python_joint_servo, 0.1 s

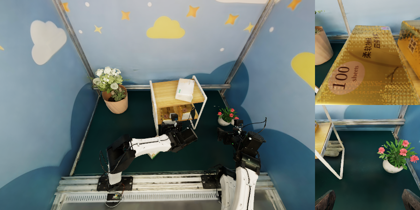R joints -28 28 30 -30 -26 -12, 234 -349 207, 90 -1 -43, -2 -100 0, 92. L joints -67 107 79 -30 -74 -51, 298 -12 202, 95 21 -24, 19 -98 -9, 76. Camera -118 75 875, 63 -3 -78, -2 -100 2
right.servo_j([-0.494, 0.488, 0.530, -0.530, -0.462, -0.202])
right.gripper.move(0.092)
left.servo_j([-1.174, 1.861, 1.376, -0.521, -1.286, -0.885])
left.gripper.move(0.076)

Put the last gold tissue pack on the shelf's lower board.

right.gripper.move(0.091)
left.servo_j([-1.107, 1.850, 1.343, -0.231, -1.205, -0.677])
left.gripper.move(0.036)
